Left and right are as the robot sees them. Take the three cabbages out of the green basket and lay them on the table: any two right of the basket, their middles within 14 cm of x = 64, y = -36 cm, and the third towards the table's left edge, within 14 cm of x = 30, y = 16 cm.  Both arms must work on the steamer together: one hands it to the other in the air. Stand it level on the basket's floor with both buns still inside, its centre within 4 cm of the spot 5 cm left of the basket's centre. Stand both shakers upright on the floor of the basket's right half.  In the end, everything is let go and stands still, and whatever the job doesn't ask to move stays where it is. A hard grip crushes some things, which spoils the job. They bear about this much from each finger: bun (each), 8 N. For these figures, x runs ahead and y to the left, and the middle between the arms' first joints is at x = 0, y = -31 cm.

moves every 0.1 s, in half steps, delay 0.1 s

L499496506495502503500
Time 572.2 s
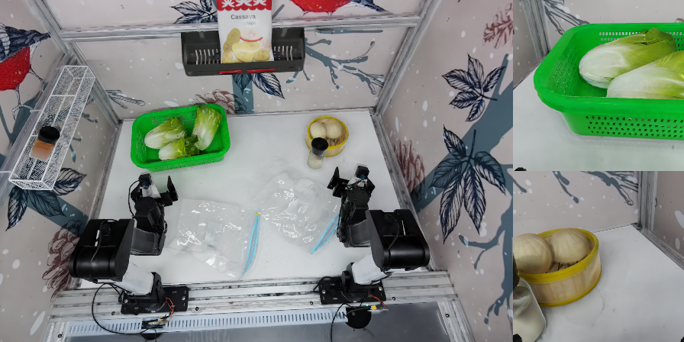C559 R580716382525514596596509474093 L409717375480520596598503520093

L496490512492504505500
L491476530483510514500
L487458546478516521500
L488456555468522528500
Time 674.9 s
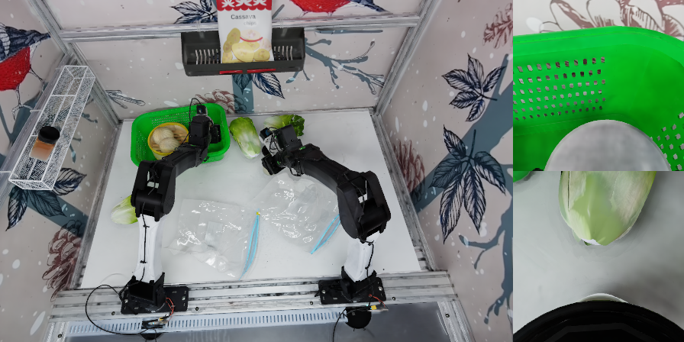C559 R508723399465579551579496561062 L448726443500549587600500500073

R411488495
R417492493498500501490
R417494493497500499490 L501494497
R417492493497498499490 L500492493
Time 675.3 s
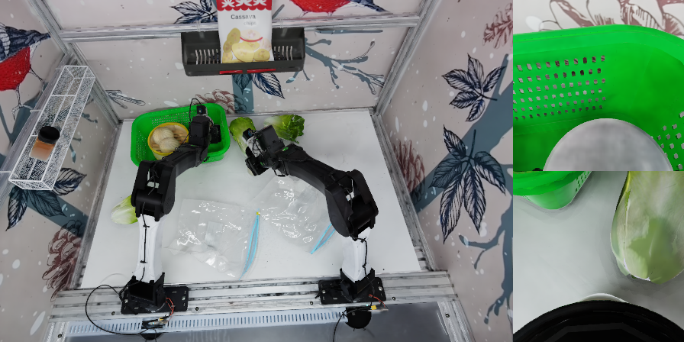C559 R491722397462578550577496564062 L448726443500549587600500500073

R421492496 L501490490
R433502495498500501490 L499480477
R448510497 L498468471
R461516499 L498452471
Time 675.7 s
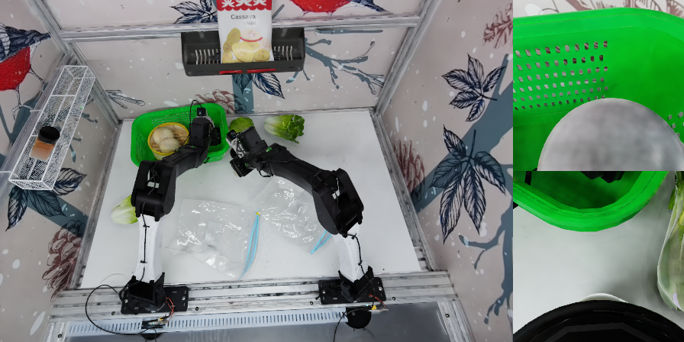C559 R479722396460578549575497567062 L447731440500552585600501500073

R477518505 L503426475511500498500
R485512507 L504428476511502498500
R489506509 L508430479511502498500
R489504509 L510434482511502498500
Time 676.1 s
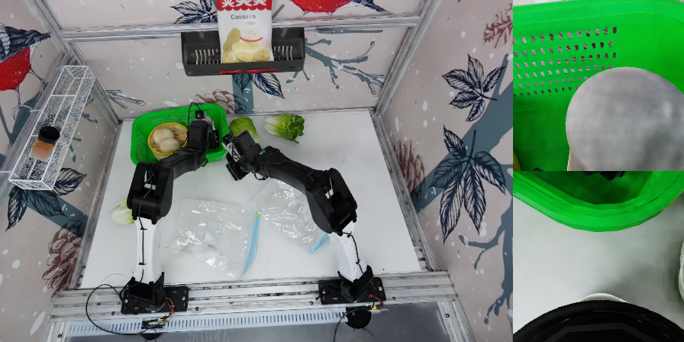C559 R478726396462579547575497566062 L446727437499552585600501501073

R488508508 L511436484511502498500
R490510506 L508436483510502496500
R492514505 L505434482510500496500
R492514503 L505434485510500496500
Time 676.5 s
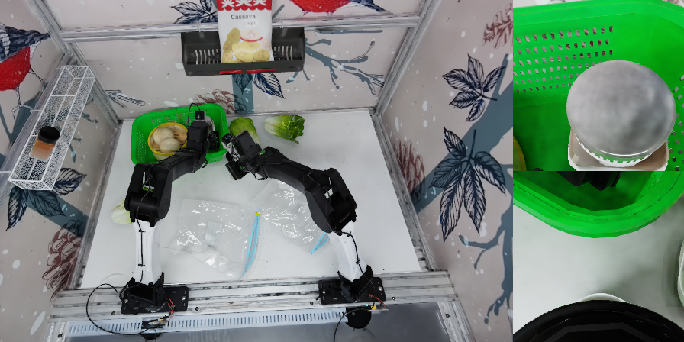C559 R477726396461578549575497566062 L447726435499552585600501500073

R494514502 L505440490511500498500
R496514500 L506448491509502499500
R496512500 L505456492506502498500
R496510500 L506454494508502497500
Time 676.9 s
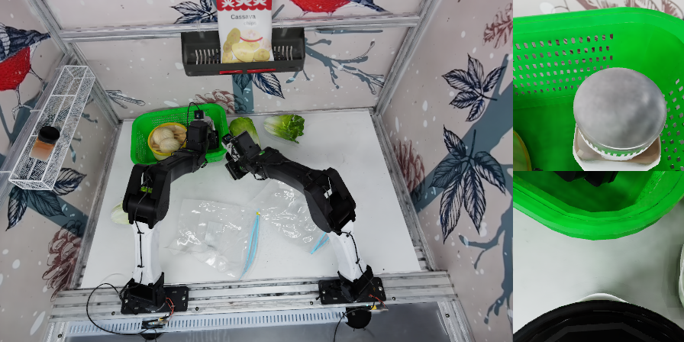C559 R477727397461578549576497565062 L447724434499552586600501501073

R496506498 L506452494508502497500
L505456497506502498500
R498496501500498500525 L506470498
R501496502500498500525 L503492498
